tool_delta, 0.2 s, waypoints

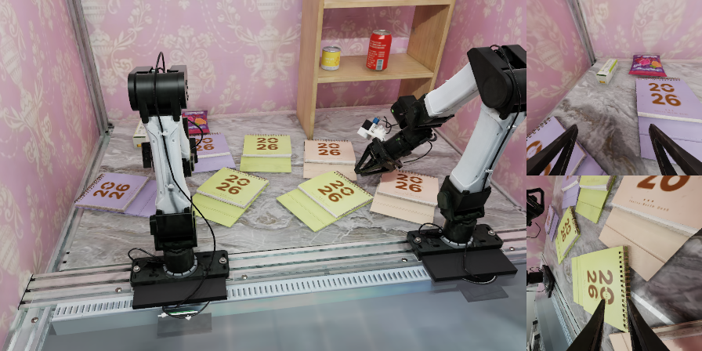R 266 596 927, -70 71 9, 66 59 46, 30. L -267 570 990, -39 34 86, 92 10 38, 95. Camera 657, 0 55 83, 100 0 0

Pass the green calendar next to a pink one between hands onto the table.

R493511518500499497499
